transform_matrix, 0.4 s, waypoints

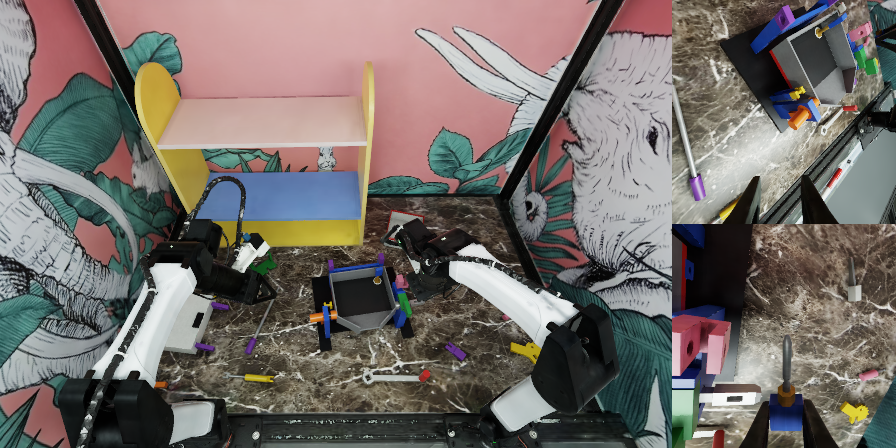R 288 -193 147, 24 -20 -95, 32 -91 27, 21. L 245 191 206, 14 -64 -76, -40 -74 55, 27. Camera -112 36 878, 64 0 -77, -1 -100 0
right matrix: 0.915 0.322 0.243 0.288 0.371 -0.908 -0.195 -0.193 0.158 0.269 -0.950 0.147; gripper: 0.021
left matrix: 0.908 -0.397 0.137 0.245 -0.227 -0.738 -0.635 0.191 0.353 0.546 -0.760 0.206; gripper: 0.027

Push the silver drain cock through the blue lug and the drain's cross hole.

right matrix: 0.622 0.534 0.573 0.223 0.726 -0.667 -0.167 -0.146 0.293 0.520 -0.802 0.193; gripper: 0.000
left matrix: 0.932 -0.241 -0.271 0.223 -0.357 -0.472 -0.806 0.098 0.066 0.848 -0.526 0.222
